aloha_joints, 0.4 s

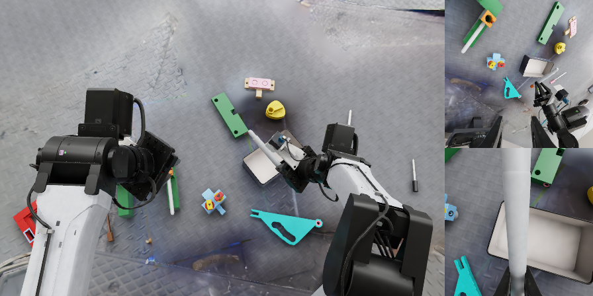R joints -32 111 59 -26 -31 -63, 352 -283 106, 43 34 -84, 57 -82 -4, 15. L joints -19 105 105 -73 20 -59, 362 -19 318, 14 -41 -90, 57 -71 41, 32. Camera 165 -64 875, 34 -10 -93, -29 -96 0
[-0.333, 1.835, 1.826, -1.274, 0.354, -1.031, 0.34, -0.566, 1.941, 1.031, -0.450, -0.544, -1.107, 0.16]

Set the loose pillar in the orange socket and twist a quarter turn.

[-0.333, 1.835, 1.826, -1.274, 0.355, -1.031, 0.33, -0.455, 1.850, 0.954, -0.353, -0.733, -1.184, 0.00]
